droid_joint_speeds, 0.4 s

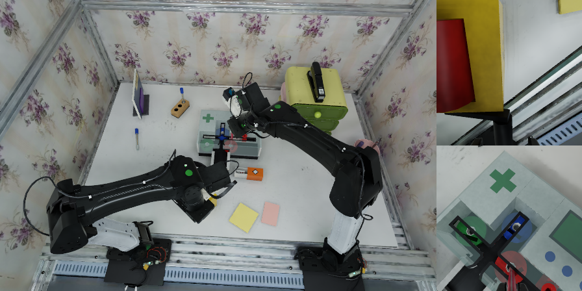R joints 40 108 96 -40 1 0, 386 19 188, 49 39 -78, 64 -77 1, 6. L joints -62 74 60 -75 0 -21, 93 122 130, 1 -3 -100, -66 -75 1, 31. Camera -157 49 885, 54 2 -84, 5 -100 1

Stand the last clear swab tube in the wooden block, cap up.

[0.00, 0.02, -0.01, 0.02, 0.00, 0.00, 1.00, 0.35, -0.07, 0.01, -0.05, -0.03, 0.17, 0.67]
